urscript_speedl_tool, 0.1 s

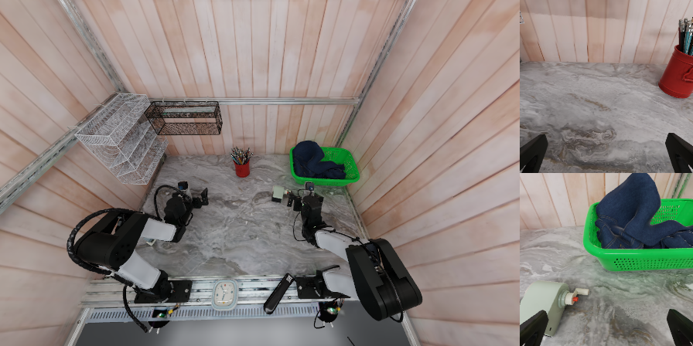R 208 680 410, 7 37 92, 100 2 -9, 108. L -320 696 442, 5 25 97, 100 -5 -4, 107. Camera 799, 0 78 62, 100 0 0

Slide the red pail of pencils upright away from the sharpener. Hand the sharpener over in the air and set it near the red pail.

speedl(in_tool([-0.009, -0.119, -0.027, -0.01, -0.32, 0.03]), a=5) # right
rq_move(0) # right
speedl(in_tool([0.016, 0.114, 0.080, -0.24, 0.05, 0.09]), a=5) # left
rq_move(1) # left
